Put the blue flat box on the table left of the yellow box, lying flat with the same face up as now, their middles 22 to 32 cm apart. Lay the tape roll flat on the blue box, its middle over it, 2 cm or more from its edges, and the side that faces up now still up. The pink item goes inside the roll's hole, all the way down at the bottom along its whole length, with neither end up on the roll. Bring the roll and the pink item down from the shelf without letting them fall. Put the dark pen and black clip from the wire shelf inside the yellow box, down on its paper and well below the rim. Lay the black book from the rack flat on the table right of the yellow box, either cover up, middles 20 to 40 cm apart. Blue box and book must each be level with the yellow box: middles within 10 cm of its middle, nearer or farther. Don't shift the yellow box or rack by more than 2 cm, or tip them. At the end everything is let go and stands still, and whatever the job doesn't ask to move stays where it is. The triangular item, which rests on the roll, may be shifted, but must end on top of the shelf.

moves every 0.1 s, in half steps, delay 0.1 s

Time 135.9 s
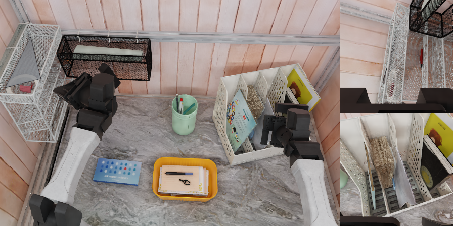C556 R590726379505566575600502492074 L409678394421514560521598504022

L459466520477486513500
L479484513485492509500
L491498513490496505500
L499514516488498505500
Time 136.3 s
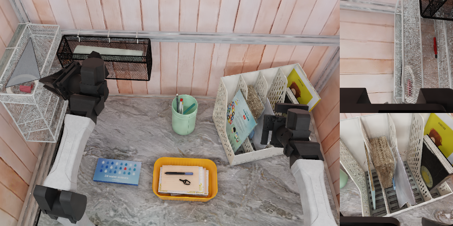C556 R590726379505566575600502492074 L404671394417514554516599500022

L501520520488500505500
L501522520490500505500
L501520520490500505500
L499520516490500503500
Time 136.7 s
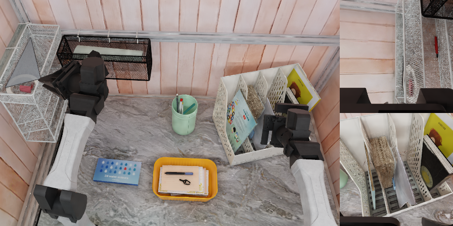C556 R590726379505566575600502492074 L404672395417514554515599498022

L499518512492500502500
L498512506
L500506502
L500506500
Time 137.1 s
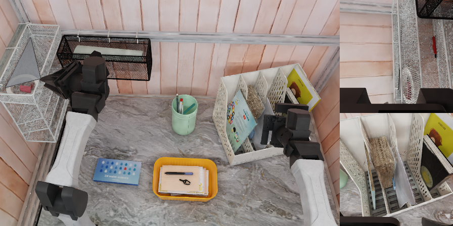C556 R590726379505566575600502492074 L404673396416514553514599495022

L500504500
hold
hold
hold
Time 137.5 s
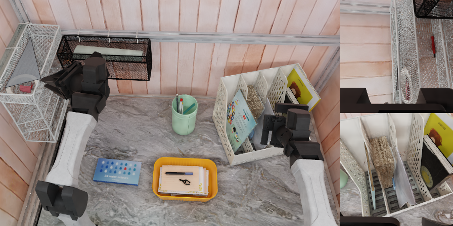C556 R590726379505566575600502492074 L404674396416515553514599495022

hold
L498500508502504498500
L497500518502506496500
L490502527500506498500
L486500535
L484496539
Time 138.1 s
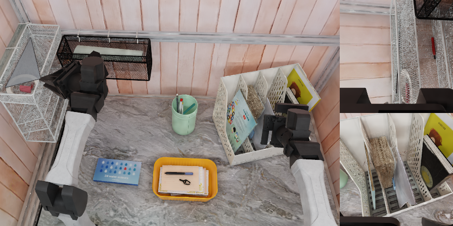C556 R590726379505566575600502492074 L402675398417515553515599495022

L486490537
L494478526
L497470516504504498500
L500472508
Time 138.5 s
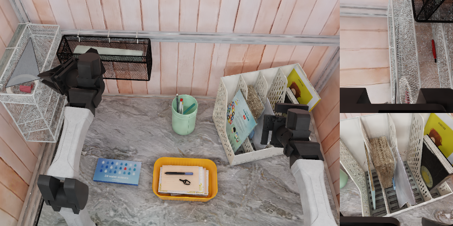C556 R590726379505566575600502492074 L400675402417516554515599493022

L500478508
L499486510
L495490510
L485502515500502500500
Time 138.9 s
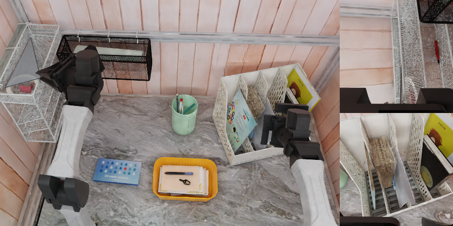C556 R590726379505566575600502492074 L399673403417516554515599494022

L477514519496502500500
L477514519494504500500
L481518519492504500500
L493506510496504500477
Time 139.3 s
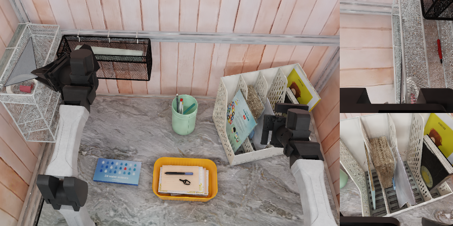C556 R590726379505566575600502492074 L395673403417516553515599494022

L500498502500504500477
L508502500500502500492
L514504495
L506500496502498502500
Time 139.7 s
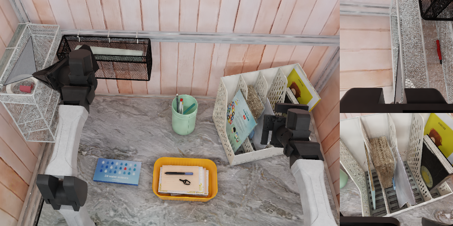C556 R590726379505566575600502492074 L395675404418517554515599492002

L496492494504496502500
L495486490504496502498
L495488490
L495488490
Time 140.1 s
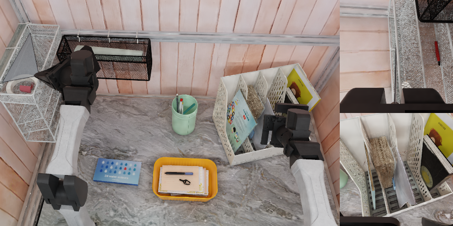C556 R590726379505566575600502492074 L395675405418517554515599492001

L495488490
L495488490
L495488490
L495488490
L495488490
L495488490
L495488490
L503486490
L511484491504498504499
L519470489507500510499
L529462488507502514499
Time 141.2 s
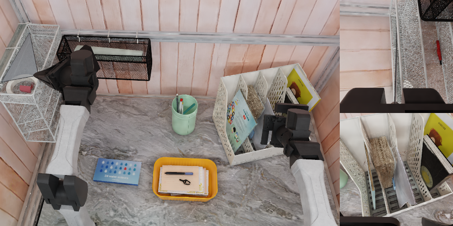C556 R590726379505566575600502492074 L395673404416513553513599497001

L535456488503506520498
L539446490501510524498
L534454492497510520497
L526464494495510518497
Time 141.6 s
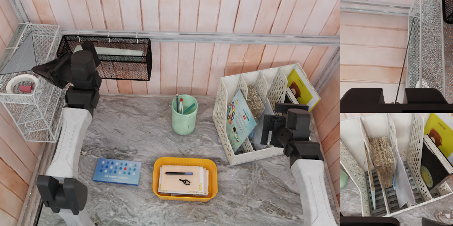C556 R590726379505566575600502492074 L398664402415500553504600506001

L520484501493508512500
L521502511489510509500
L521512515488510505500
L521512517492512502499
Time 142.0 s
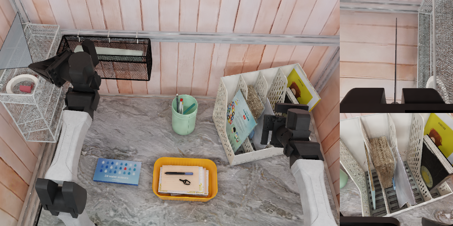C556 R590726379505566575600502492074 L398661400415497552499600505001

L521512517494512500499
L521512517496512500499
L517510513498510500499
L511506509500508500499
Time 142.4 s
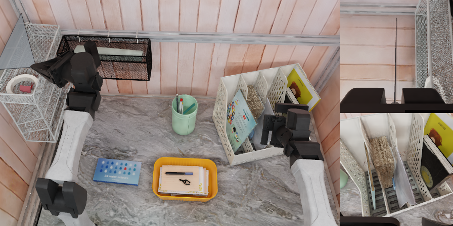C556 R590726379505566575600502492074 L399662402416498554499600502001

L506498506502506500499
L504494502
L502494500
L500496498
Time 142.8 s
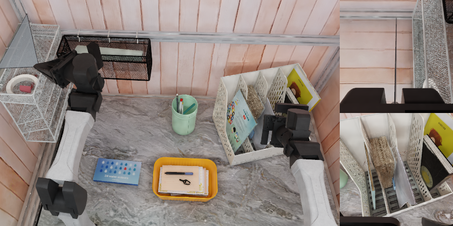C556 R590726379505566575600502492074 L400662402417498556499600502001

hold
hold
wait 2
L510506507500512498499
L521508513500526498499
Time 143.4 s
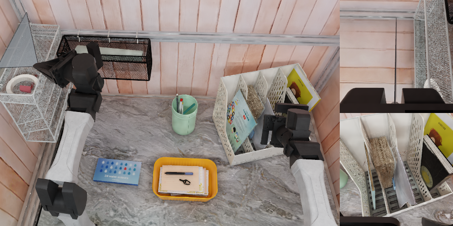C556 R590726379505566575600502492074 L401663403419498558499600502001

L541512512498548498499
L555512509498566498499
L563514510498578498499
L567514516498584498499
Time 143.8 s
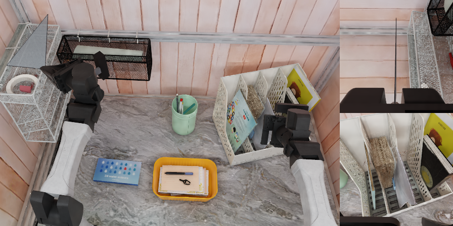C556 R590726379505566575600502492074 L406665402436500577500600500001

L586526539496590498499
L604536560494594500499
L620560589492594500499
L631578608490592501499
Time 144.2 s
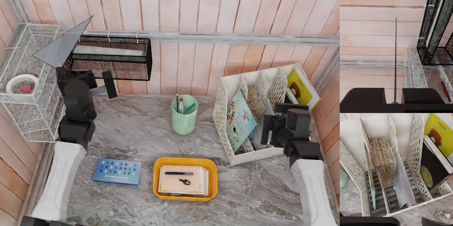C556 R590726379505566575600502492074 L419668407477500597501600500001

L633580610490588501499
L627584611490582501499
L613570607496570504499
L602548602502562506499
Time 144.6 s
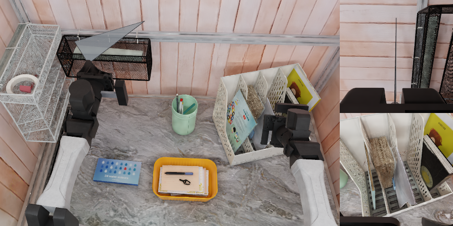C556 R590726379505566575600502492074 L439675422518498598501600502001

L600550592502554506499
L597548586502550506499
L576532568504538506499
L553522553504526504499
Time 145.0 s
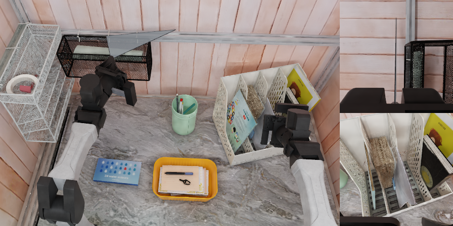C556 R590726379505566575600502492074 L452685436542498591501600501001

L528532538502512504499
L512546531496502504499
L505534522498498504499
L503524514498498502499
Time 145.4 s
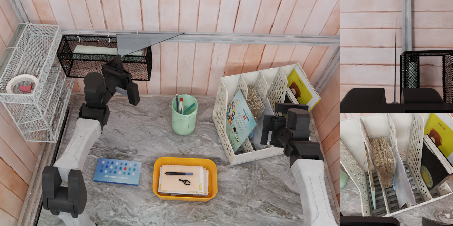C556 R590726379505566575600502492074 L456686438547496588501600504001

L501526514
L501532516494498502499
L501530516494498502499
L501530516494498502499
L501530514494498502499
L499530514494498502499
L499528514
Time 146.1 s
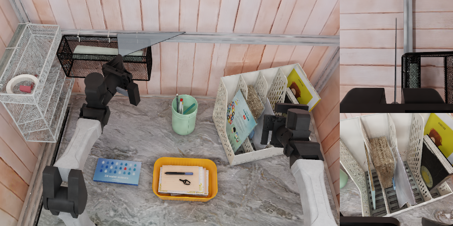C556 R590726379505566575600502492074 L456686438547496588501600504001

L499526514
L499518510
L498508504
hold
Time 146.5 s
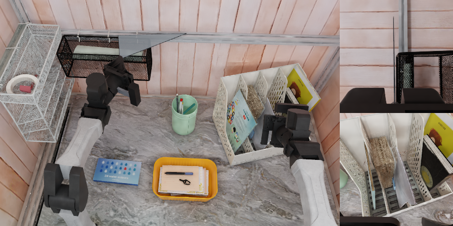C556 R590726379505566575600502492074 L456689440547498588500600503001

hold
L498502500500500500522
L498502500500500500522
L498502500500500500517
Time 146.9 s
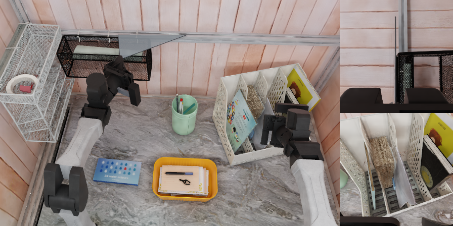C556 R590726379505566575600502492074 L456689440547498588500600502024

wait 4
L498488494502500500500
L497476486504500500500
L486478475
L476478463506502500500
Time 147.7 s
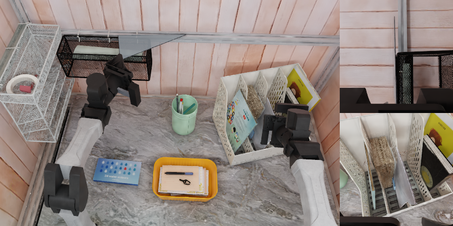C556 R590726379505566575600502492074 L456690440547499588500600502023

L471474446506504500500
L464458432510504499500
L474464441508502500500
L489480459504500500500
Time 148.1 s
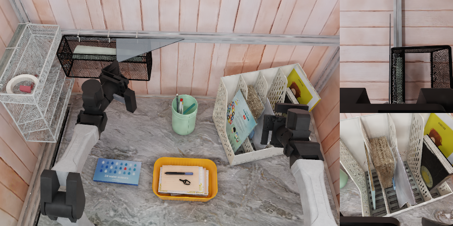C556 R590726379505566575600502492074 L451692433546500589499600501023

L498482474
L497478480
L497468480508502500500
L499466480508502500500
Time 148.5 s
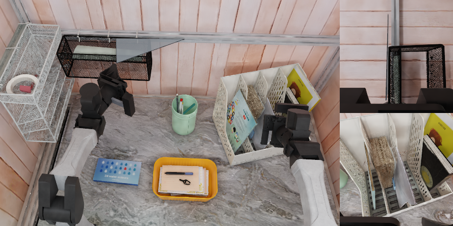C556 R590726379505566575600502492074 L451694432546501589499600499023

L499466480508502500500
L499462480508502500500
L499466482508502500500
L499476488
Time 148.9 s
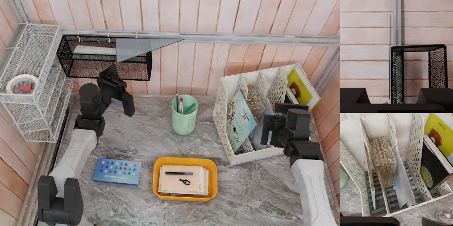C556 R590726379505566575600502492074 L451691431546499589499600502023

L500492496
hold
L498504502
L498504502
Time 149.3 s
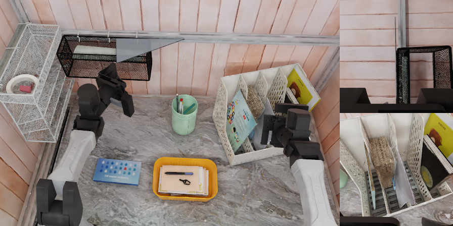C556 R590726379505566575600502492074 L452690430547498588500600503023

L498502502
L476480493495492488477
L455458485493484478477
L415440459481472457492
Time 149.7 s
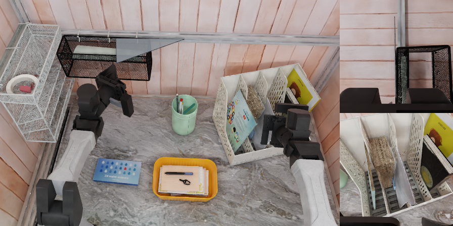C556 R590726379505566575600502492074 L449691429546501589501600498000

L386416437476462439500
L365392420475454423500
L359382414475450415500
L369404426472450407500
